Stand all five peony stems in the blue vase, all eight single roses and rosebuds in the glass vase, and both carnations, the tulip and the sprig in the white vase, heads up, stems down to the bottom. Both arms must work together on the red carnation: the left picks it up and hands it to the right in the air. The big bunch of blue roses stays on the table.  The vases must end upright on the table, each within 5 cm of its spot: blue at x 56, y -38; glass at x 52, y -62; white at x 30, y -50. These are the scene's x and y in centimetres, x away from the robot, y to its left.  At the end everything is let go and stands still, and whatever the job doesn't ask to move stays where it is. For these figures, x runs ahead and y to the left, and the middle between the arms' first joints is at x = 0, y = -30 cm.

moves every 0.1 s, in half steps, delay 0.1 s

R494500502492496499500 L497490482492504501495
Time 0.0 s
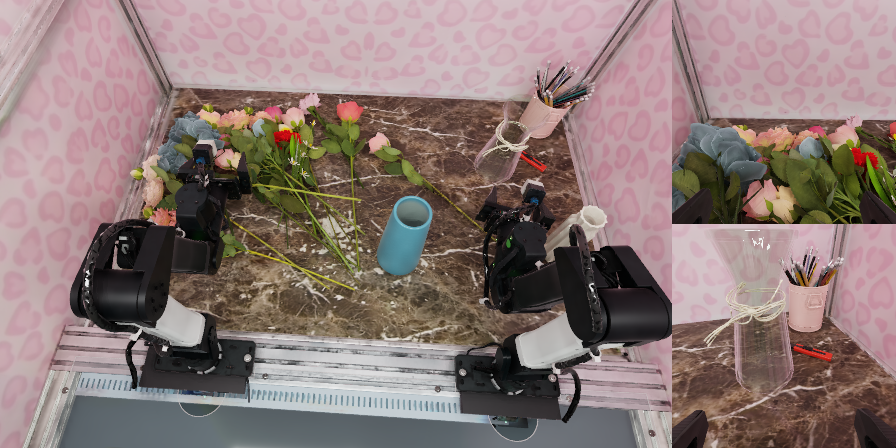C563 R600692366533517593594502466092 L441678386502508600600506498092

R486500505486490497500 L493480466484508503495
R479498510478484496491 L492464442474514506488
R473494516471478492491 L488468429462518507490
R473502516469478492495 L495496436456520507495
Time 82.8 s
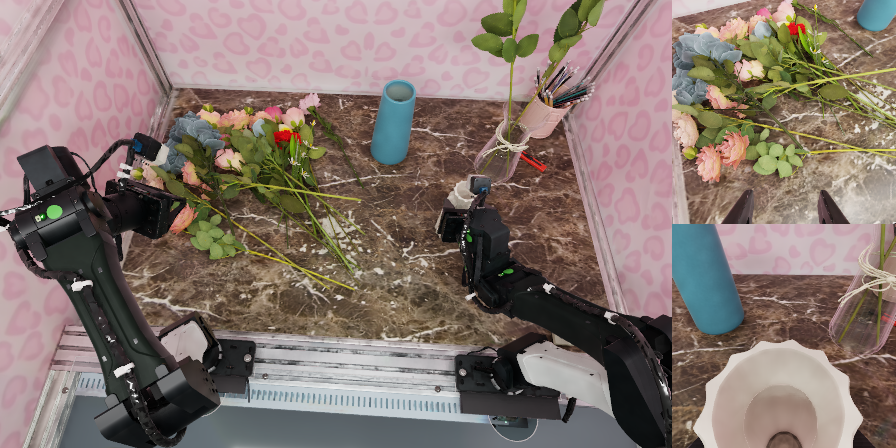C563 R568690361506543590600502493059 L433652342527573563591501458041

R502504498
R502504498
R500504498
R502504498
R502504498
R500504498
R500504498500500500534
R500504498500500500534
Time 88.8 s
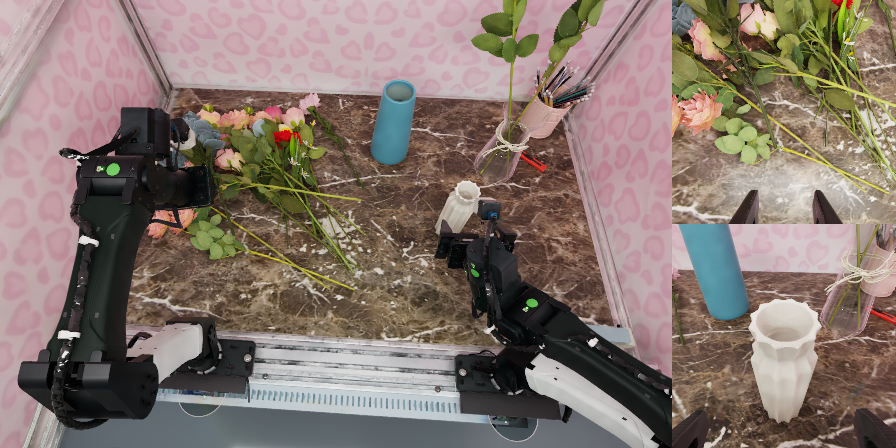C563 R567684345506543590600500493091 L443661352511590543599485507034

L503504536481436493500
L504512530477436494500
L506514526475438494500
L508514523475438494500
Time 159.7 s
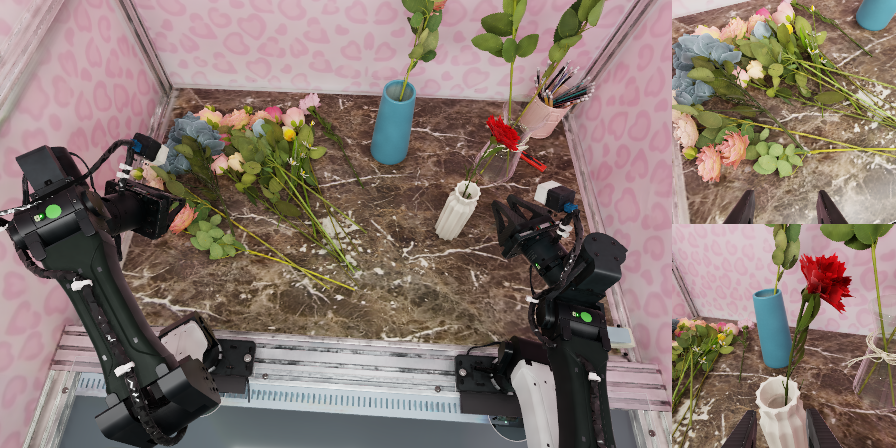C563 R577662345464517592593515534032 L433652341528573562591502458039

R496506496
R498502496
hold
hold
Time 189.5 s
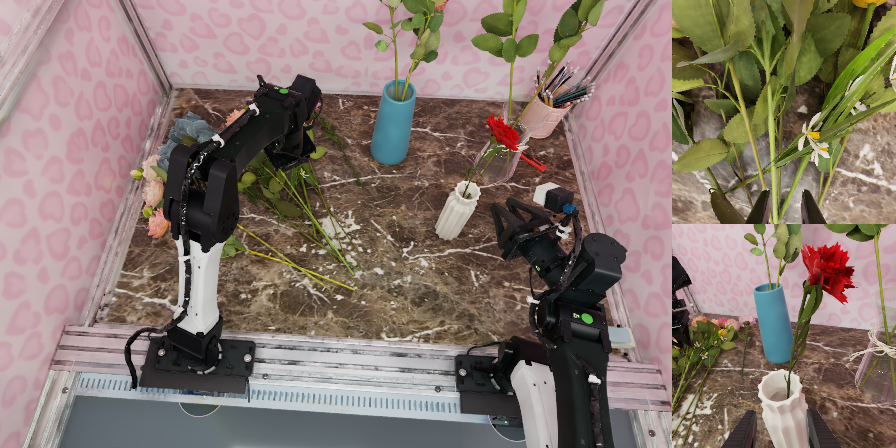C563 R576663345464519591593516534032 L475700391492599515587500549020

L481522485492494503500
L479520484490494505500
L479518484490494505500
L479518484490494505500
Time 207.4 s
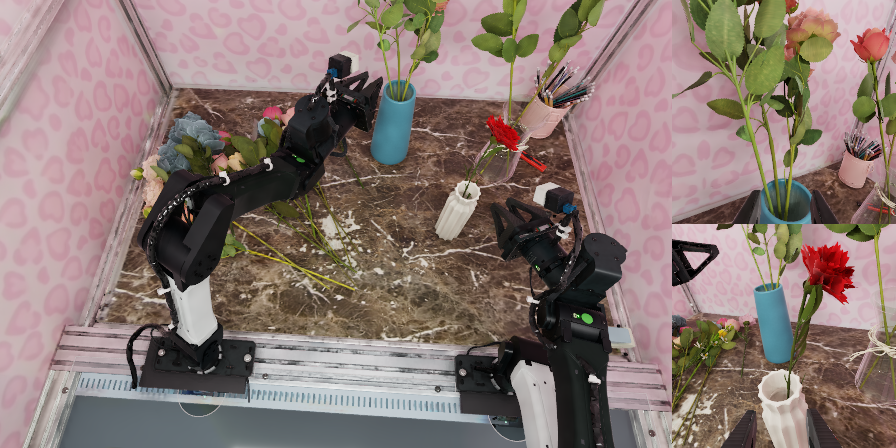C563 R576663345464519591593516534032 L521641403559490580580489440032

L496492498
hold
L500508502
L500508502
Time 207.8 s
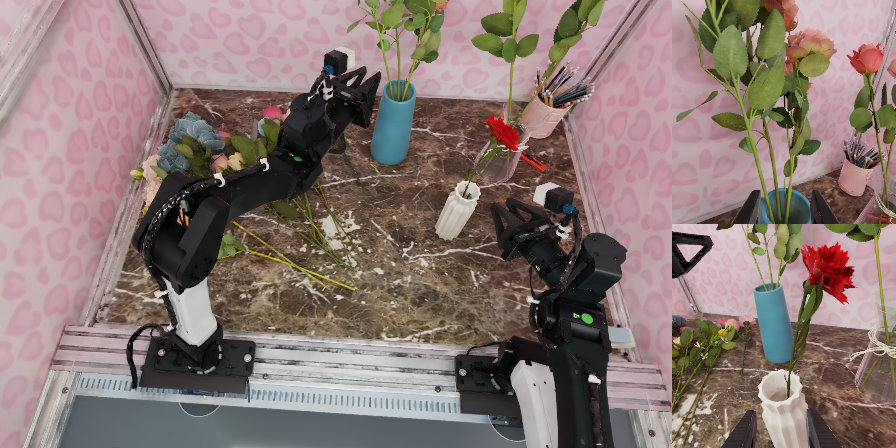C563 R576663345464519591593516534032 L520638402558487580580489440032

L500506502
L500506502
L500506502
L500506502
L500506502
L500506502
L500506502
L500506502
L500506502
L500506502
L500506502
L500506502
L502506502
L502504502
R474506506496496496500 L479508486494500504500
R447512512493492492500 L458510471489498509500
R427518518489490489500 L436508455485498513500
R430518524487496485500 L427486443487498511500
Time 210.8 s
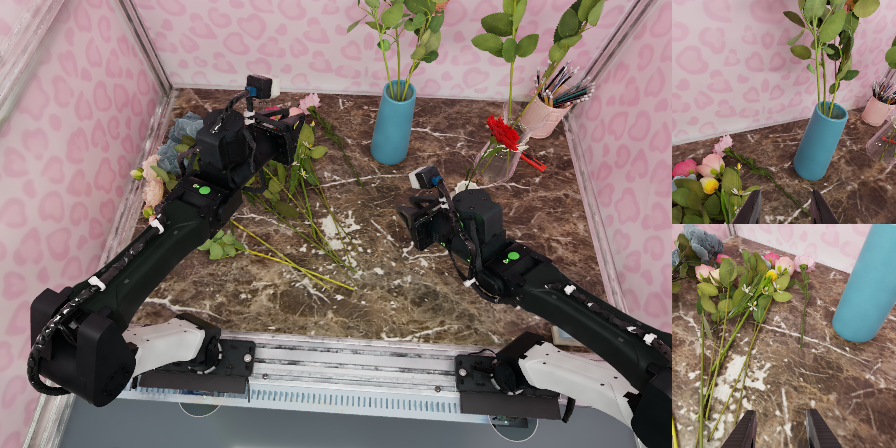C563 R534676351452550572585505553032 L484642379549522584587491451032

R420500526493494490500 L437528443477504520500
R438500523493496492500 L452520450481504516500
R441506521491498491495 L456518447481506516505
R437510519489498489495 L454518445479506518505
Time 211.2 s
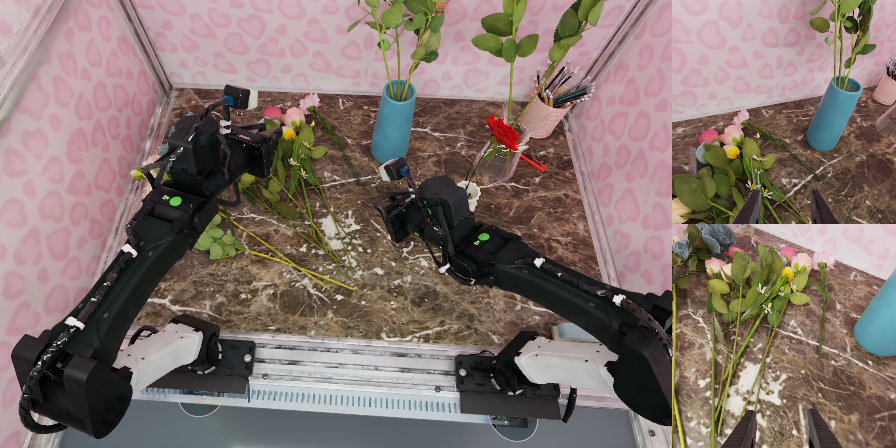C563 R523677354451555567582503558032 L473645373545534582589492454033

R421514520487494487500 L441512440479506518500
R439516515489496489500 L456498449487506513500
R441518515487496489500 L458492445489508513500
R437520515487496487500 L455498443485510513500
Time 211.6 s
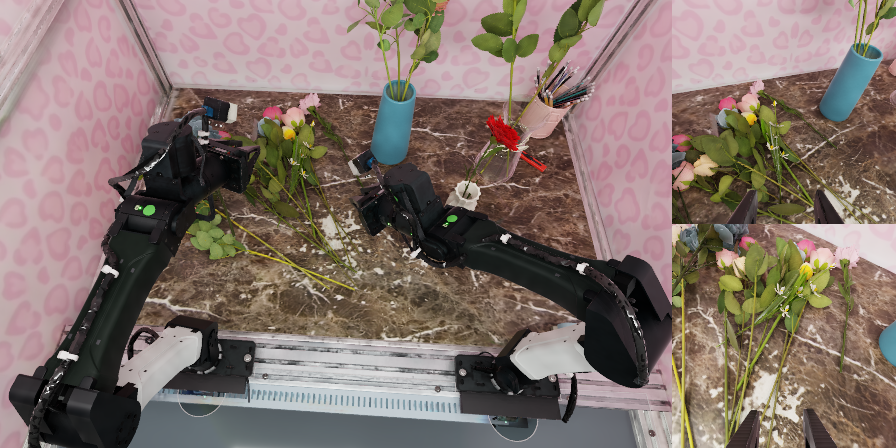C563 R510679357451562561579501562029 L462649365540547579590494457036

R421520518485492485500 L443498438483508515500
R439520513487494487500 L460494447487508513500
R443524510487494485500 L465498443487512513500
R438528509485492483500 L461502441485512513500
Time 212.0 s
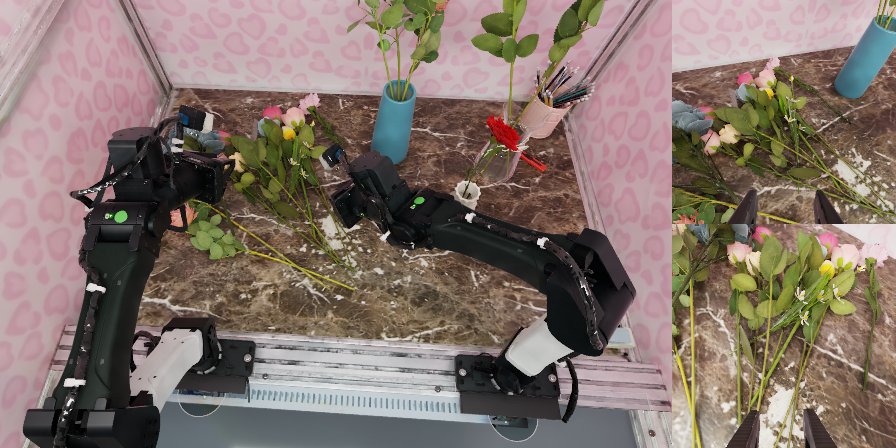C563 R499681360452567556576500565029 L452650358535556575592496460036

R421530512482490481500 L447502436483510515500
R438530507485492483500 L466496445487512511500
R442534503485492483500 L476496446489516511500
R442538503482490481500 L476500448487516509500
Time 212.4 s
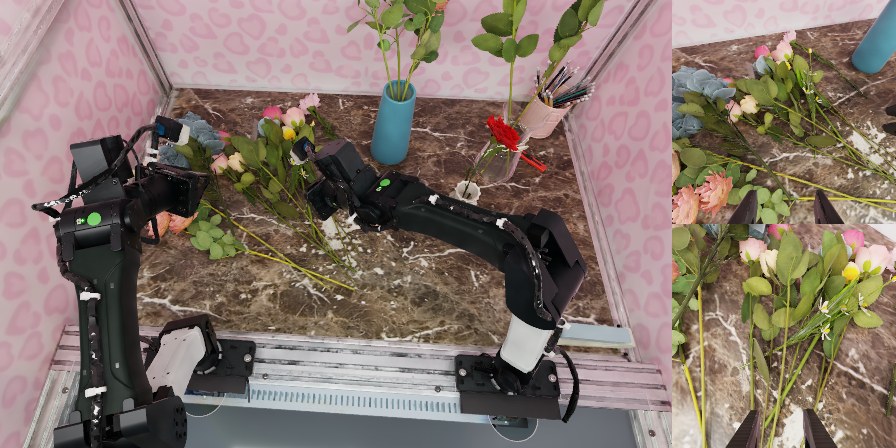C563 R488683363453572550573500568029 L442651352529564571593499463036

R424538508482488481500 L466500447487512511500
R440538503483490483500 L479496458491514509500
R448552498482490481500 L493498464492516505500
R450564498482490481500 L500498472494516502500
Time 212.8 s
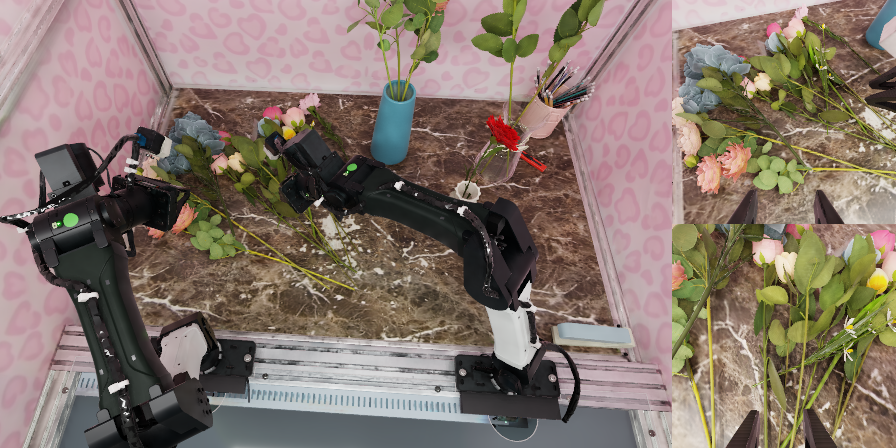C563 R476685366455577545570500571029 L434652345524570567593502464036

R438570505482488481500 L496494474494514502500
R454566498485490483500 L500488480498512502500
R471572494487492485500 L507486487500512500500
R485570493491494487500 L513486493504512500500
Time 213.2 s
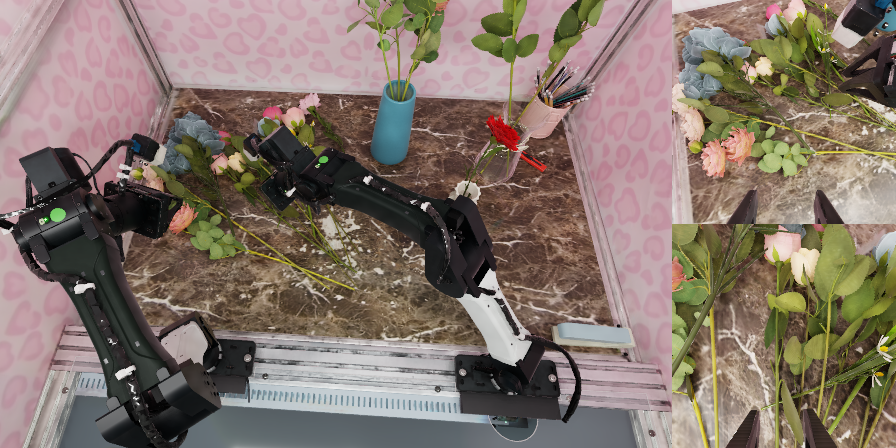C563 R467693369458582538567500574029 L431653342524574563593502462036

R484564499493494490500 L516486497504510498500
R482560501496494494500 L514484499506508498500
R482552501496496494500 L514484501506508498500
R484538499 L512484501506508496500
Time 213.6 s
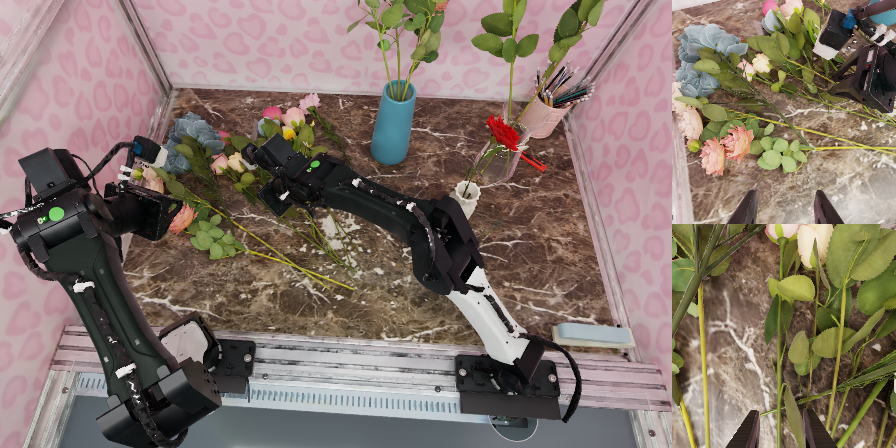C563 R466700369460584536567500574029 L431653341524575562592503461036

R484530501 L510486501504506498500
R488530499 L508490501
R486530501 L504496500
R484534501
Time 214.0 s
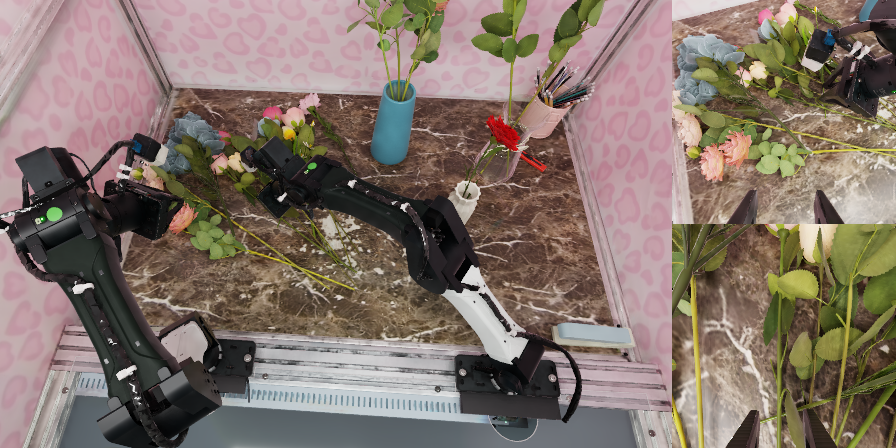C563 R465703370461585535567500574029 L432651341526573563591503459036

R484534501
R486532501
R486526499
R488518499
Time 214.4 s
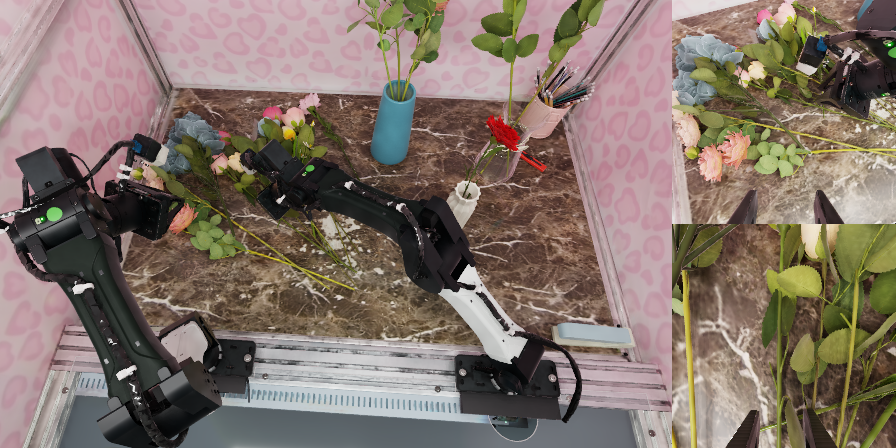C563 R464706370461585535567500574029 L433651341527573563591503458036

R488514499
R490514497
R490516497
R494518496
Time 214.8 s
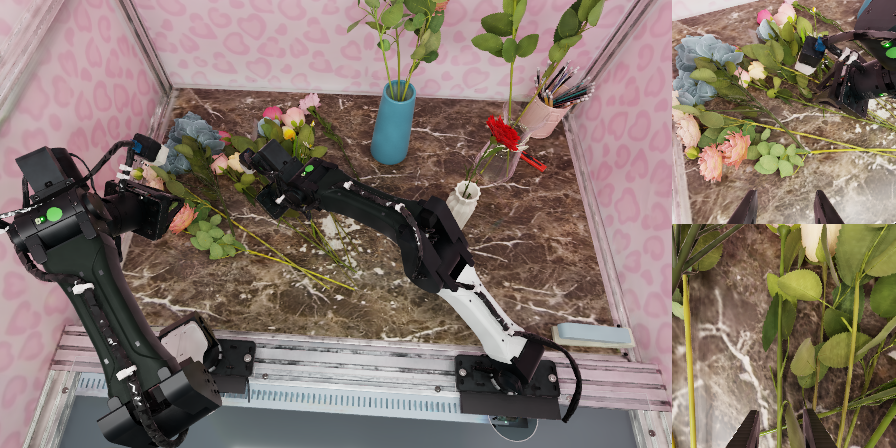C563 R463706371460585535567500574029 L433651341527573563591503458036

R496514496
R498504498
hold
R498494500
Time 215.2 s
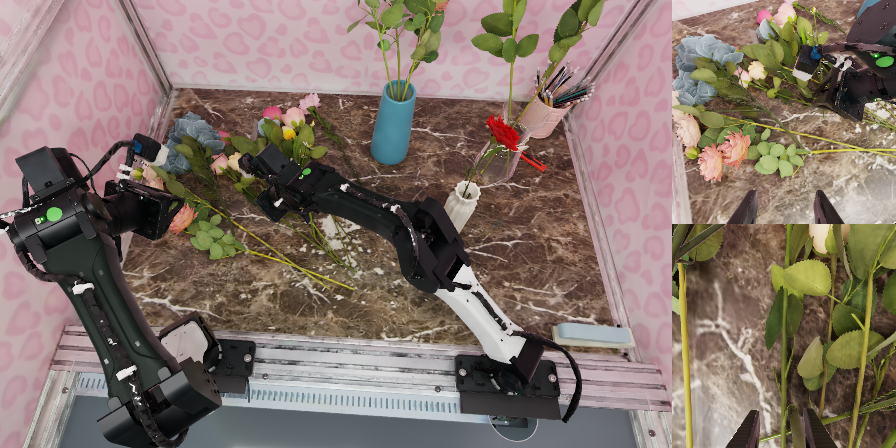C563 R463708370461585534566500575029 L433651341527573563591503458036

R500496500
hold
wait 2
R496514504502500502500
R493528509502502504500
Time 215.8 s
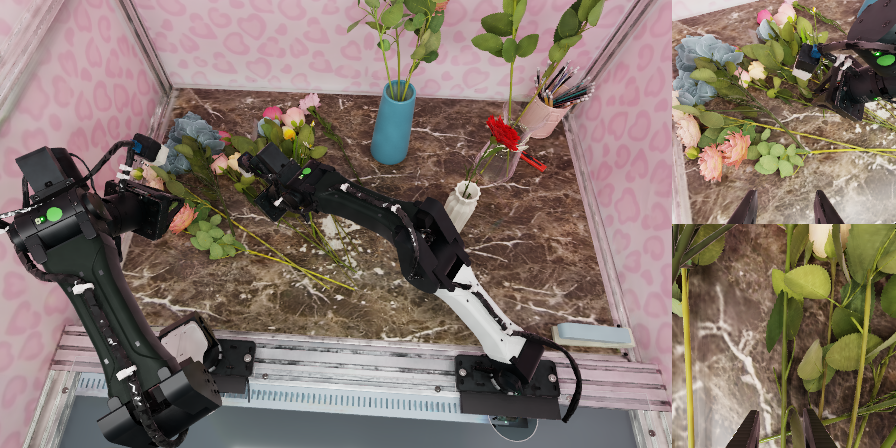C563 R462708370460585535566500575029 L433651341527573563591503458036

R487544513504502504500
R489562513502502502500
R491570513500504500500
R497558508
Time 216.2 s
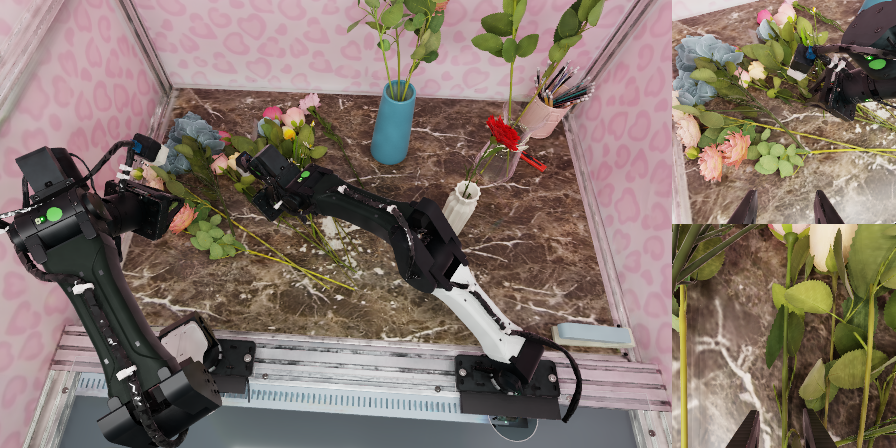C563 R459711372457583537566500575029 L433651341527573563591503458036

R497544508
R497532508
R495526510
R491522513
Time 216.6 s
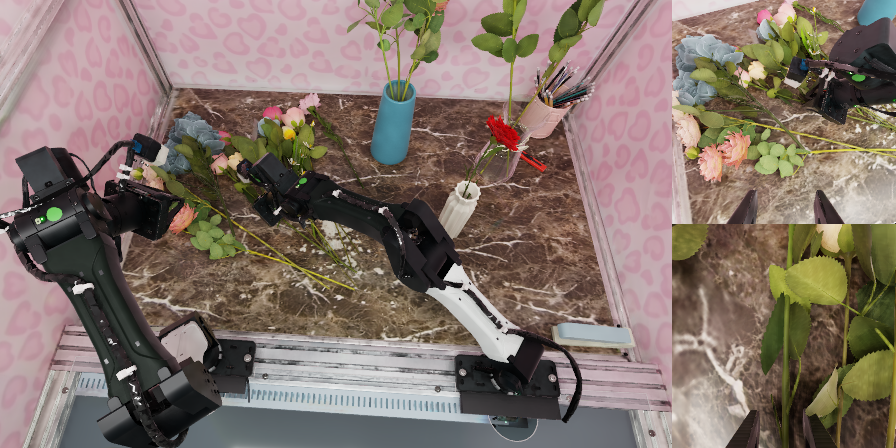C563 R459718373459583536566500575029 L433651341527573563591503458036

R491514513
R493514513
R497516510
R499516508
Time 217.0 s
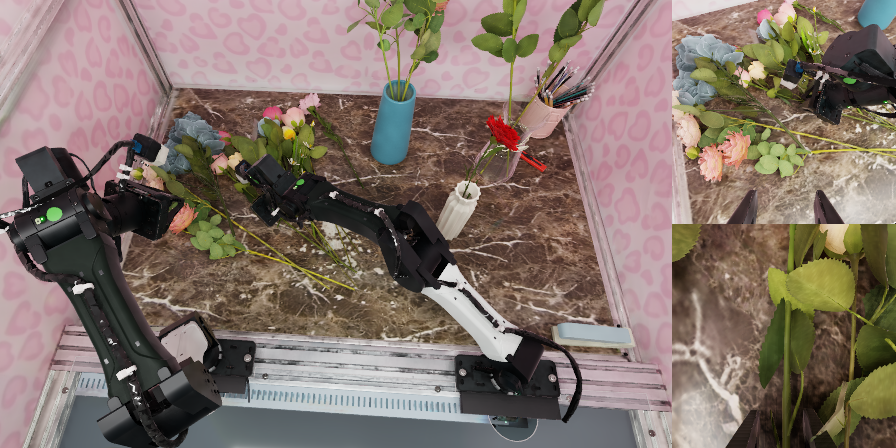C563 R457720374458583537566500575028 L433651341527573563591503458036

R500514506
R502510506
R504508506
R504508504
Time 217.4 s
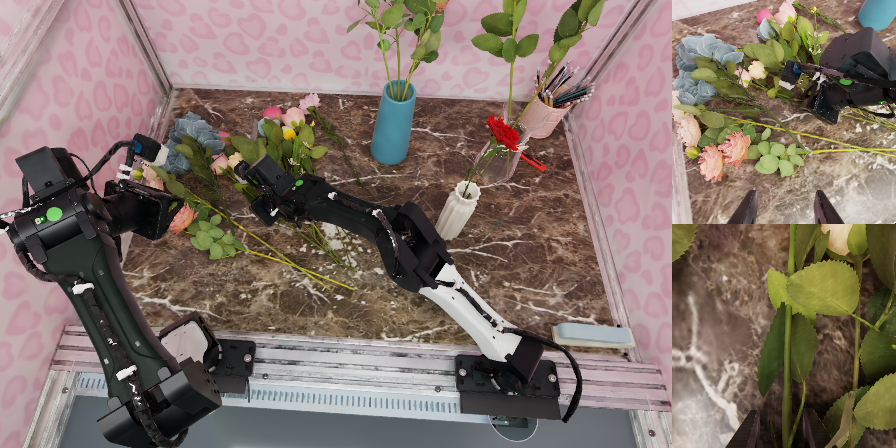C563 R456720375457583537566500575028 L433651341527573563591503459036

R506508504
R506508502
R506508502
R504506502
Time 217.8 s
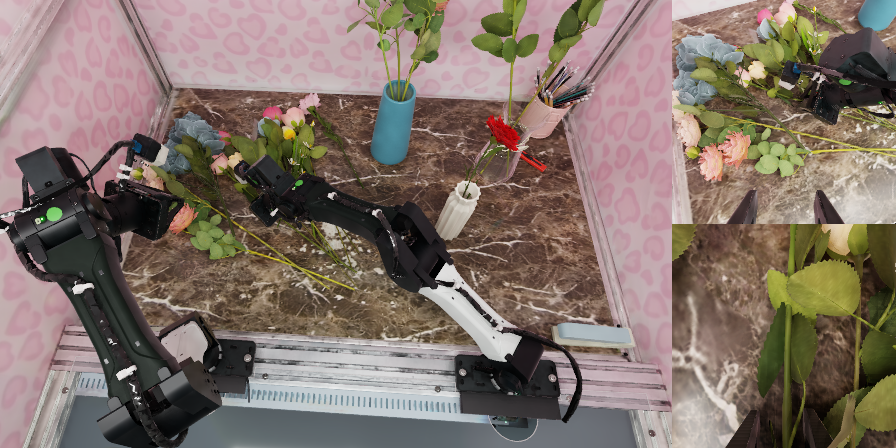C563 R456721375457583537566500575028 L433651341527573563591503459036

R504506502
R504504502
R504504502
R504504502
R502504500
hold
hold
R502502500
R502502500
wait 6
R502502500500500500472
R502502500500500500472
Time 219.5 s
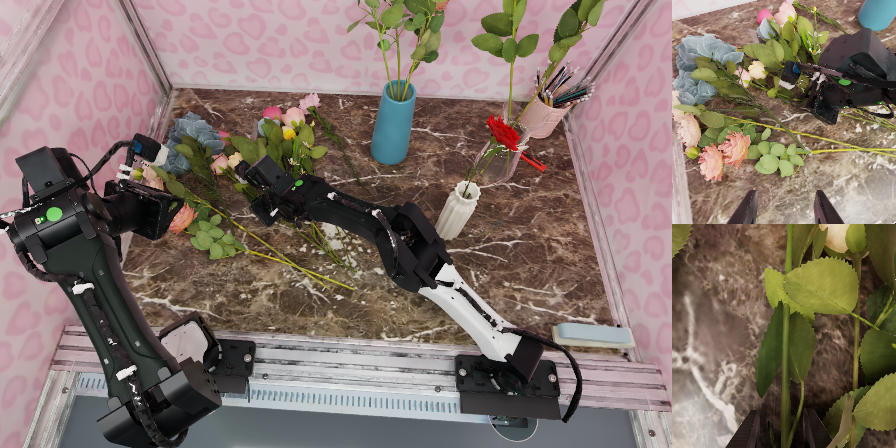C563 R457721375458583537567500574019 L433651341527573563591503459036

R500502498500498500491
hold
hold
hold
R511498493
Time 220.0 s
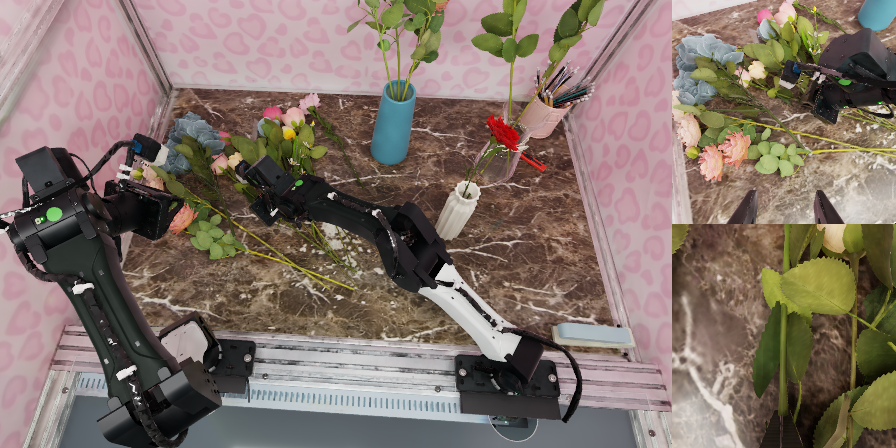C563 R457721375458583538567500574001 L433651341527573563591503459036

R523496488
R542488477
R558480467
R566468467500500500500
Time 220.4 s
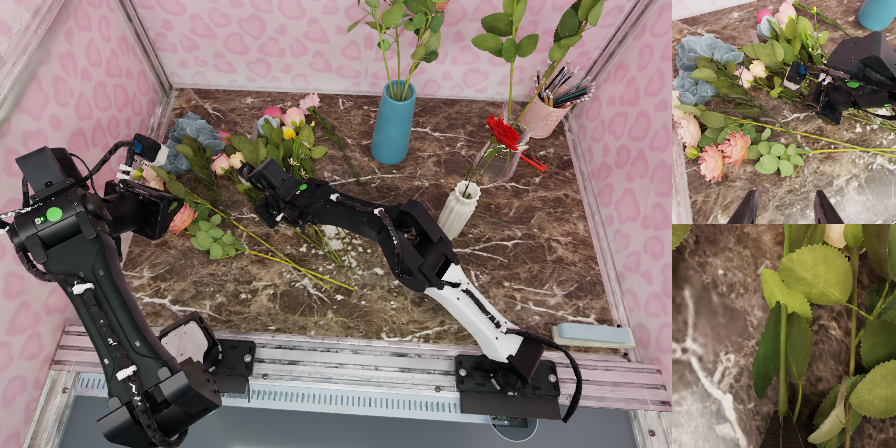C563 R461721372458582538567500574001 L433651341527573563591503459036

R562456471
R543428485509502511500
R526404494515504517500
R508370503524510526500
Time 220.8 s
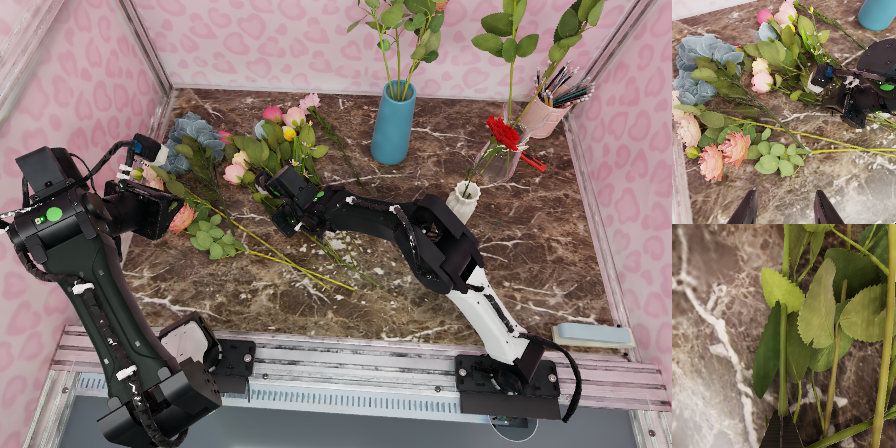C563 R470721367460584537568500574001 L433651341527573563591503459036

R493338513533514536500
R484348521531512534500
R478330524537518537500
R475320520541522539500
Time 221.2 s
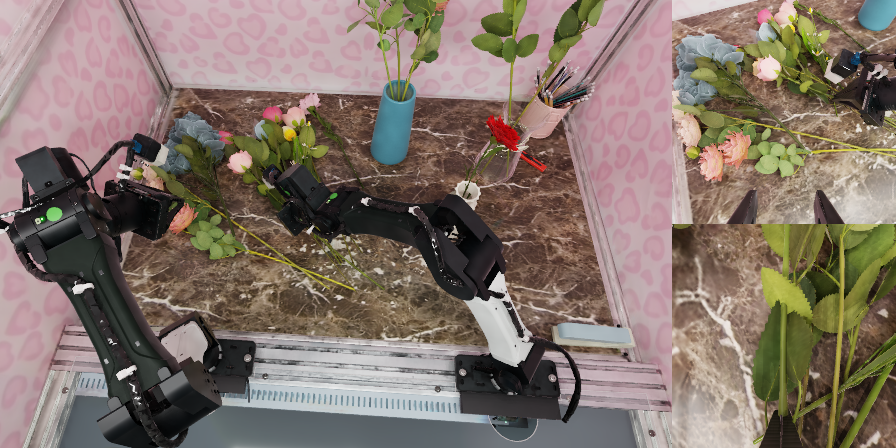C563 R472708368455577546571499570001 L433651341527573563591503459036

R481352514533518534500
R481334516537520537500
R485318519539526541500
R493344517533522534500
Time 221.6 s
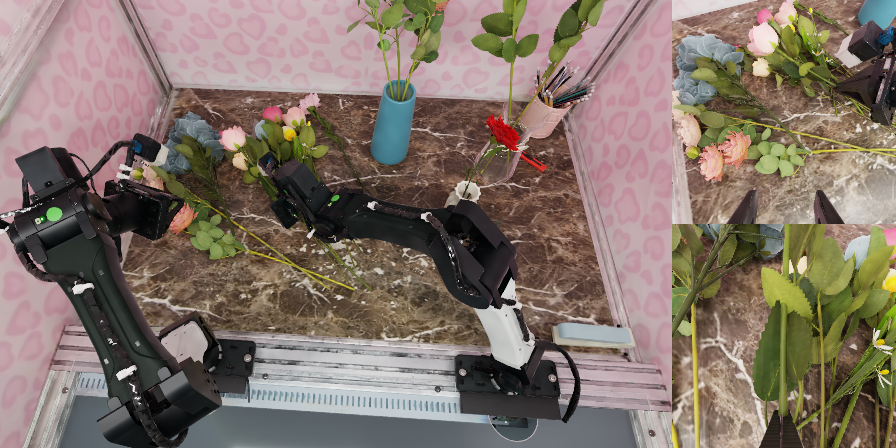C563 R470696369453567557576498565001 L433651341527573563591503459036

R493334515535522535500
R495330514535524537500
R497354512531520532500
R497358510529516532500
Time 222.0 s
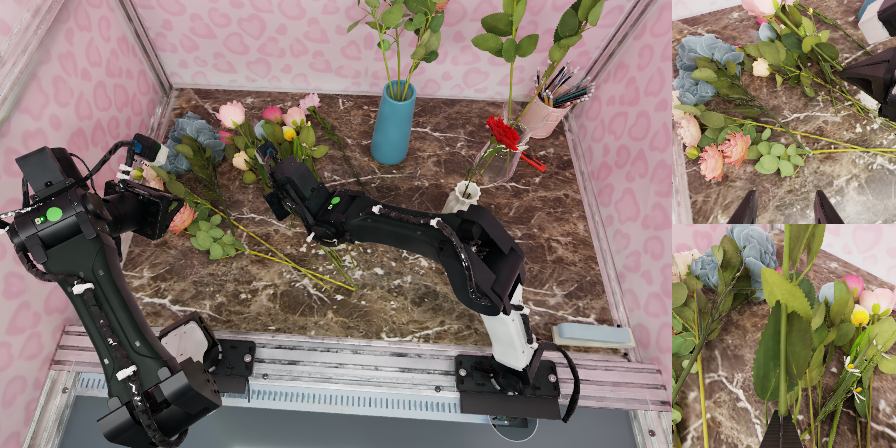C563 R468685370454556568581497558001 L433651341527573563591503459036

R497358510527514532500
R499368510524512530500
R498378506520510529500
R498384504518506527500
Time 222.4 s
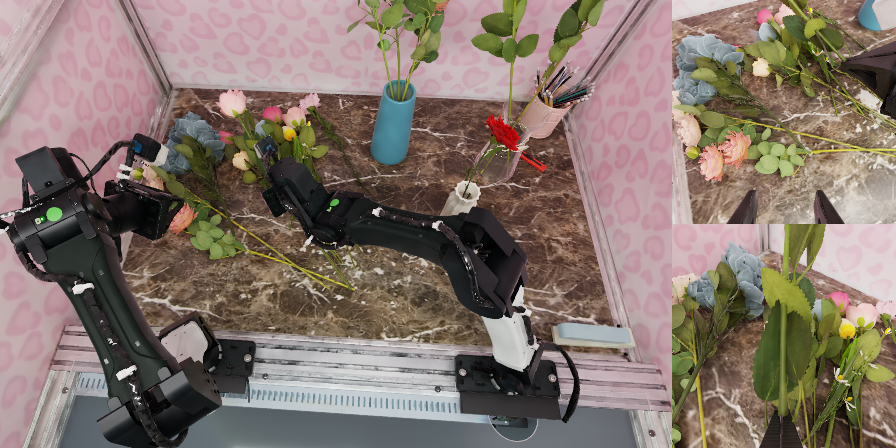C563 R468680371455551574584496554001 L433651341527573563591503459036

R498388502516506525500
R496390502516504525500
R496390502516504525500
R496400502516502523500
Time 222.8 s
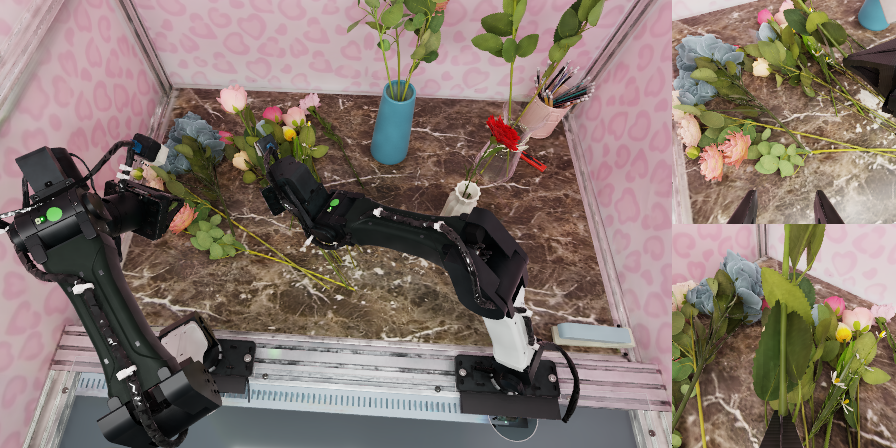C563 R468677372455548575585497553001 L433651341527573563591503459036

R498426502511502517500
R498468500505502508500
R498506500
R498526498496500494500
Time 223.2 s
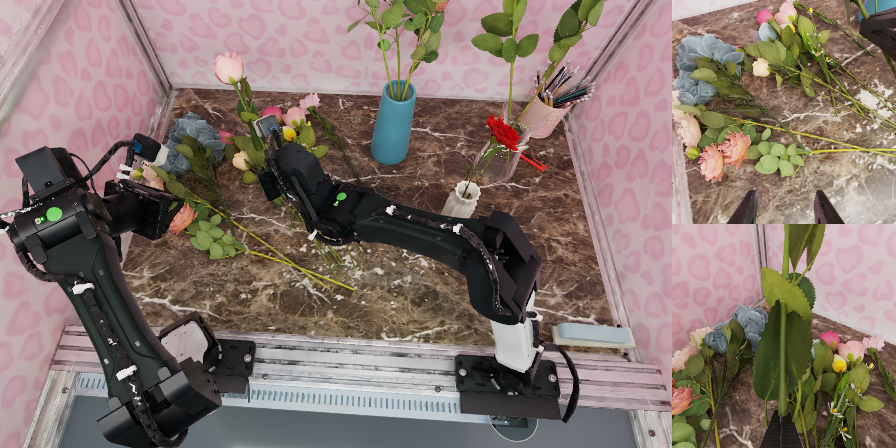C563 R467662372451537579586503551001 L433651341527573563591503459036

R500528500496498494500
R500528500496498494500
R500528500496498494500
R500526500496498494500
R500526500496498494500
R500524500498498494500
R500522500
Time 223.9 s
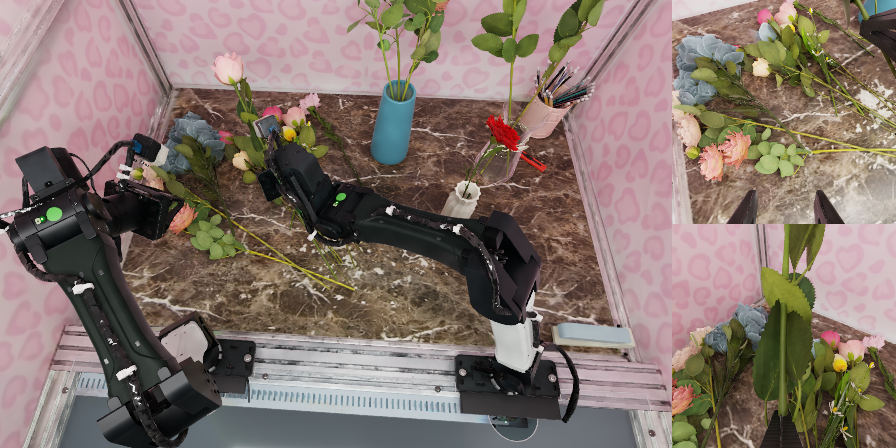C563 R467663372451538579586503551001 L433651341527573563591503459036

R498522500
R498518500
R498510500
hold
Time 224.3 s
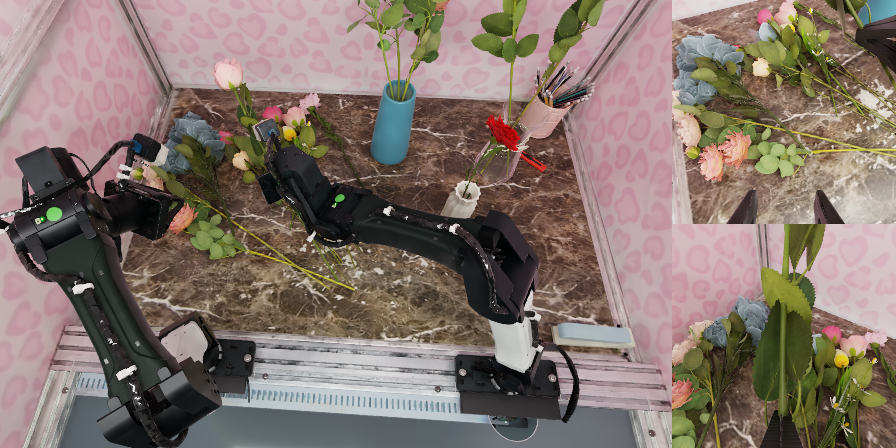C563 R467665372452540578585502552001 L433651341527573563591503459036

R502496500
R500496500
R500496500
R500494500
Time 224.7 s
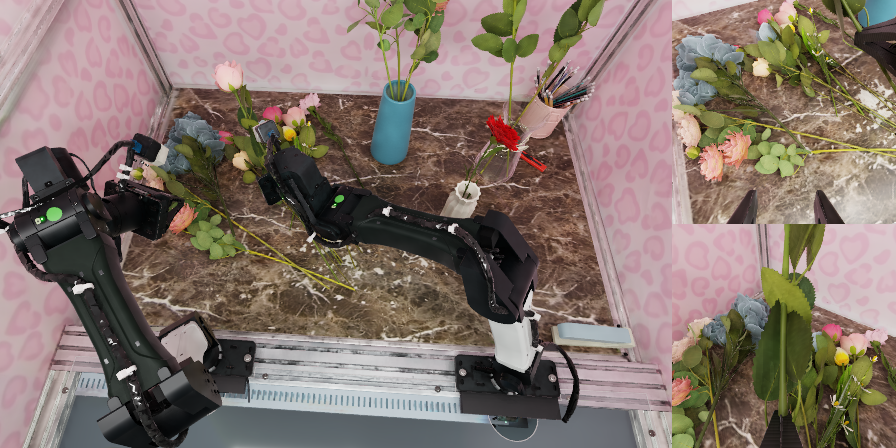C563 R467666372452540578585502552000 L433651341527573563591503459036

R500494502
R523478506508504505500
R543464513515506509500
R578434520527512516500
R605384532542516525500
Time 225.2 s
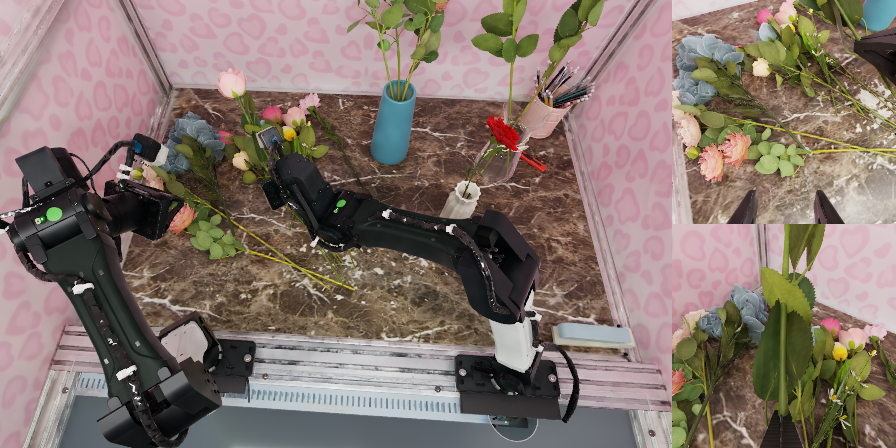C563 R470671372453541578585499552000 L433651341526573563591503459036

R582368528540514529500
R584348528547516534500
R592352527549516534500
R612364525550518530500
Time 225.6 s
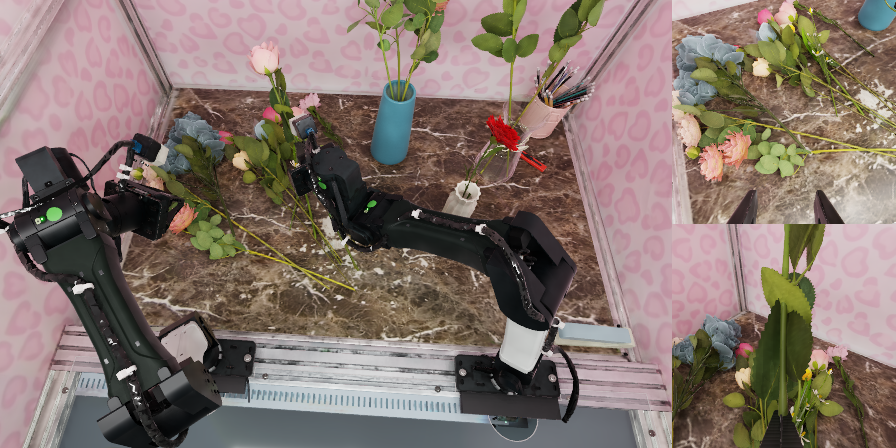C563 R485659377455522587589499546000 L433651341526573563591503459036

R588384521540514525500
R590374521544514527500
R595372515546512528500
R614370515548512528500
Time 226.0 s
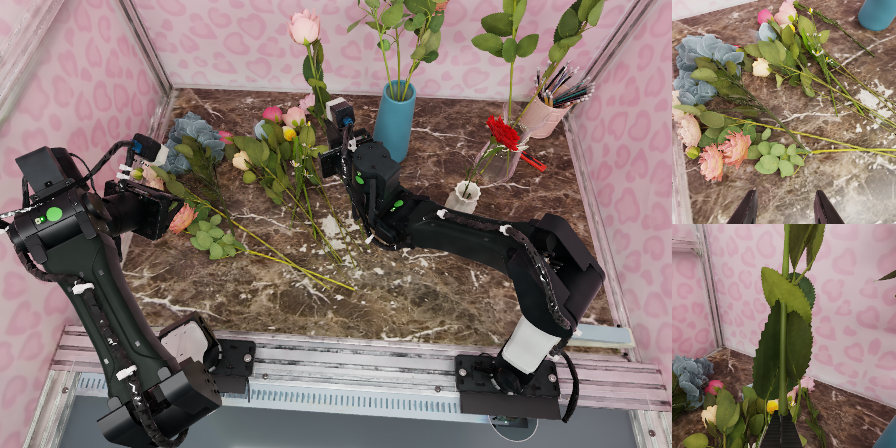C563 R498649382462505592592499538000 L433651341526573563591503459036

R628362520548512528500
R589382507538508523500
R584386499538504521500
R574400496533502517500
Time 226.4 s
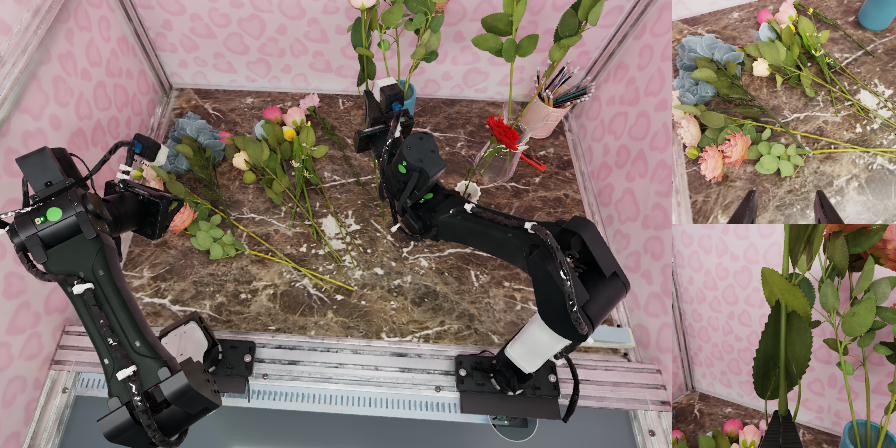C563 R516636389471485594595503530000 L433651341526573563591503459036

R580410498529500514500
R589410503527504514500
R560424493523500510500
R554428492521498510500
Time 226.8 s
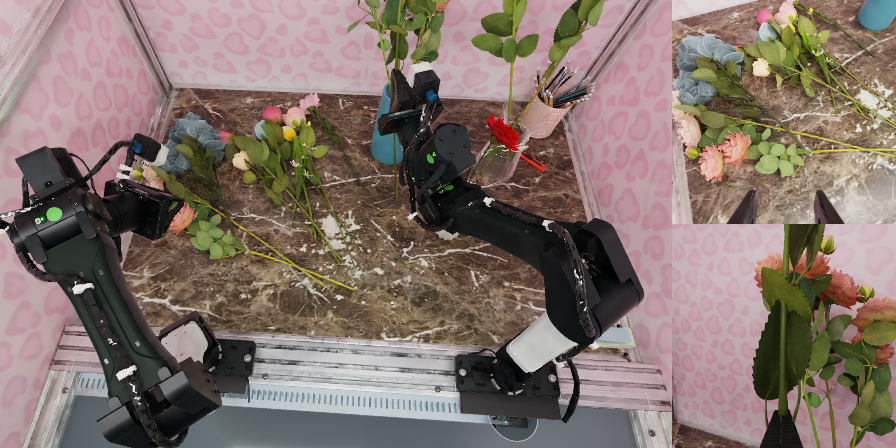C563 R528627392476473593596504526000 L433651341526573563591503459036

R560432495519496509500
R570426499517496511500
R562430493515498511500
R558426492515496511500
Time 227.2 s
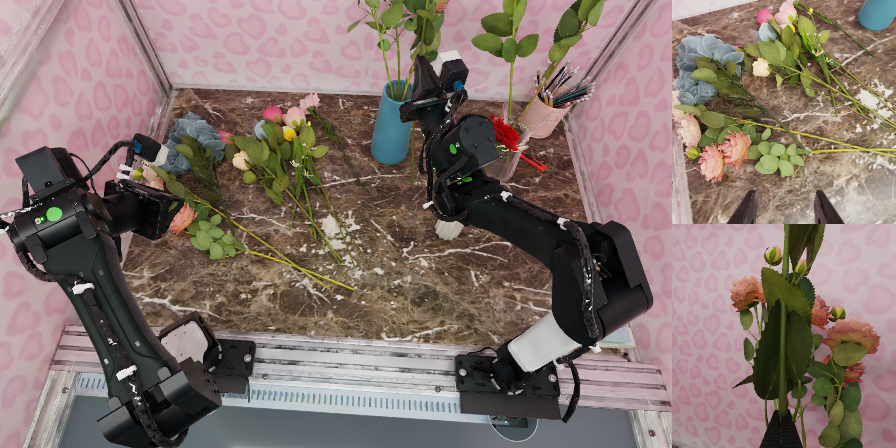C563 R541621395479467592597504523000 L433651341526573563591503459036

R558422493515494511500
R568416497517494511500
R558422495515496511500
R556420492515494511500
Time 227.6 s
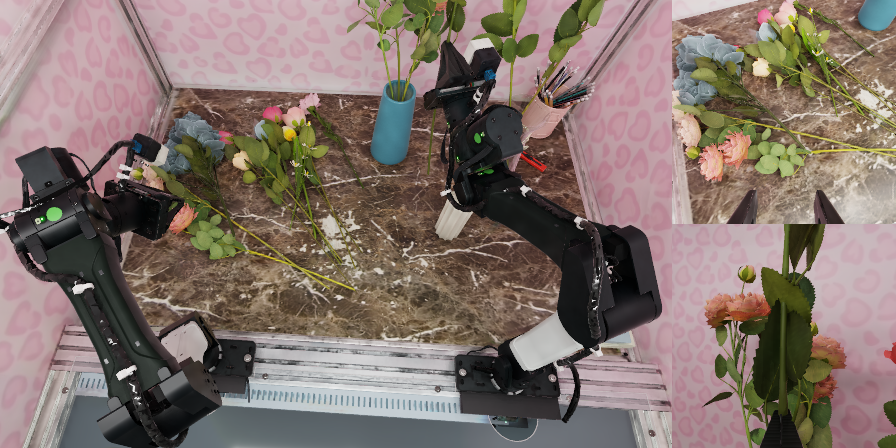C563 R551616398482463591597505522000 L433651341526573563591503459036

R556422494513492509500
R566416497513494509500
R556426496511496507500
R552428494511494507500
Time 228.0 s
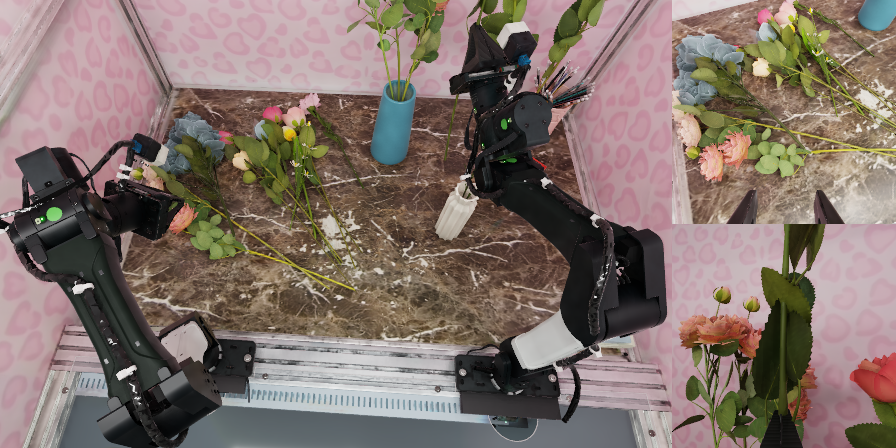C563 R560610400483459590597507522000 L433651341526573563591503459036

R554430496509492507500
R564426499511492507500
R554436498509494507500
R550444500507494508500
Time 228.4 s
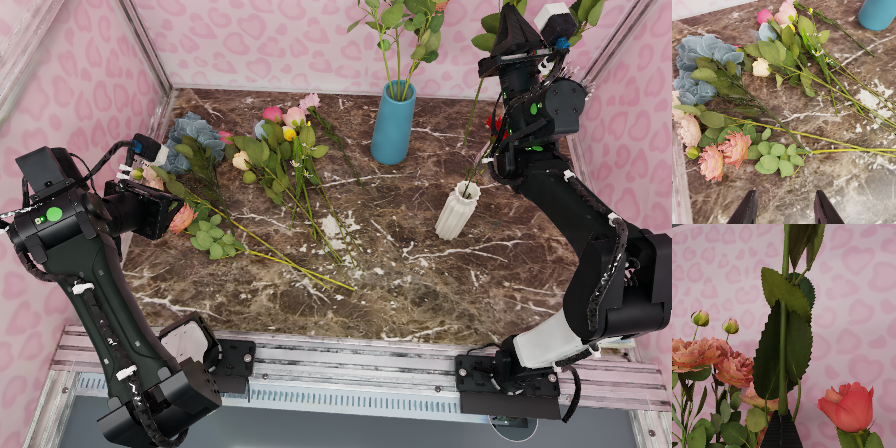C563 R571602401484454588597507521000 L433651341526573563591503459036

R551452508502494506500
R561448513504494506500
R551460514502496506500
R551466512500494506500
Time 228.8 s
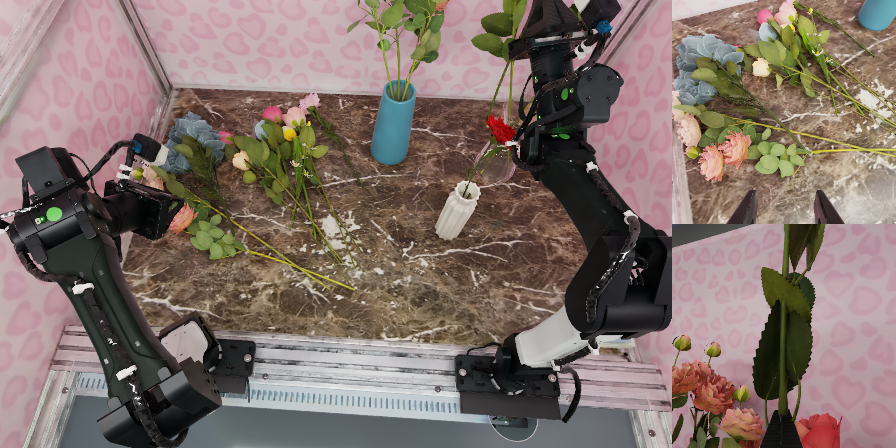C563 R583594402486449585598508520000 L433651341526573563591503459036

R553464512500494506500
R563452511502494506500
R553460508500496506500
R548462496498494506500
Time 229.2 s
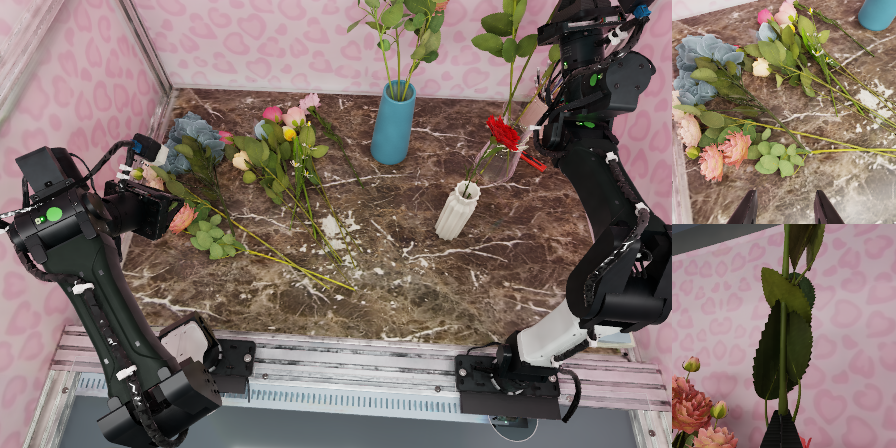C563 R591589403487447584598508520000 L433651341526573563591503459036

R547462488498494506500
R547472514498492506500
R549482540498494506500
R532514554494494506500
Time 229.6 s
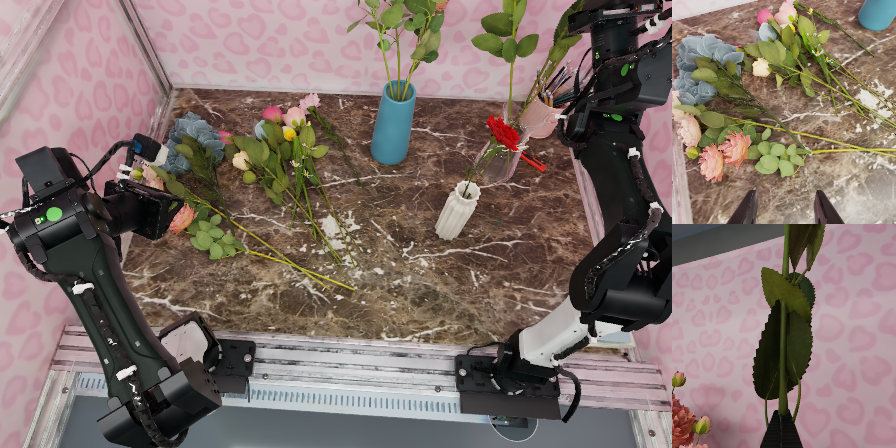C563 R599584403487445582598508521000 L433651341526573563591503459036

R522540550492494507500
R512552529492494505500
R509550509498496504500
R506558502498496504500
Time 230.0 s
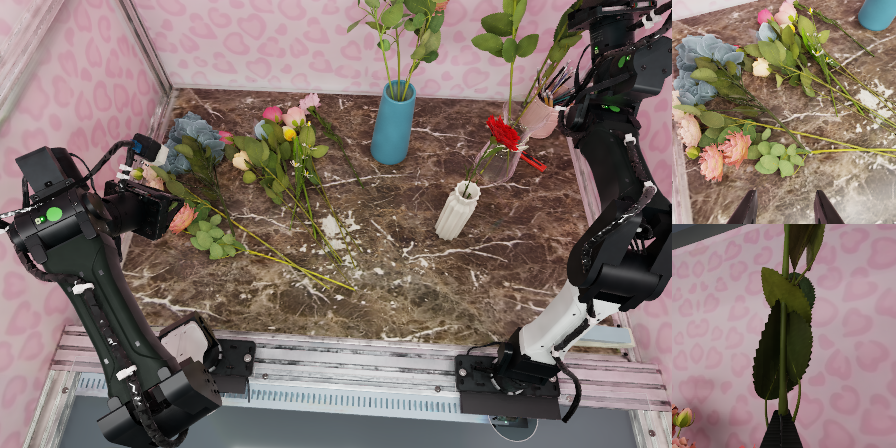C563 R603591411487448584597510522000 L433651341526573563591503459036

R506568506496496506500
R509574507496496506500
R511580509495498508500
R511586509495498508500
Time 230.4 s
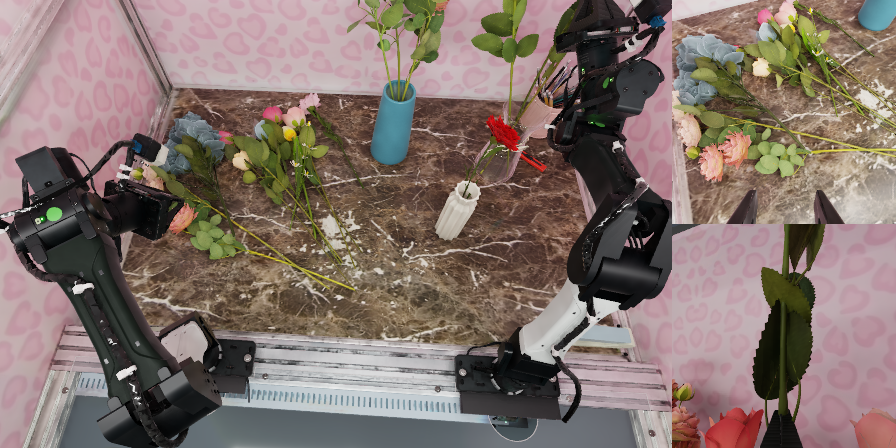C563 R603603411487450586597512522000 L433651341526573563591503459036

R509586509495498508500
R508558505496498506500
R510558503496498506500
R510560503497498508500
